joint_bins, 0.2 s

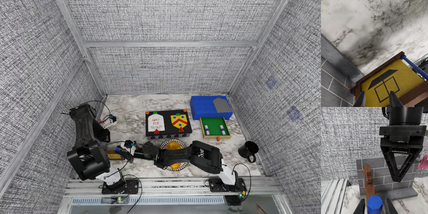R joints 75 127 77 51 -6 2, 144 300 194, 16 99 1, 99 -16 0, 26. L joints 27 89 81 -92 7 59, 209 384 183, -8 -19 -98, -53 -82 21, 31. Camera -133 81 889, 63 -1 -77, -1 -100 0

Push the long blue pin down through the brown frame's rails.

128 127 128 127 128 128 71 128 128 128 128 128 128 82
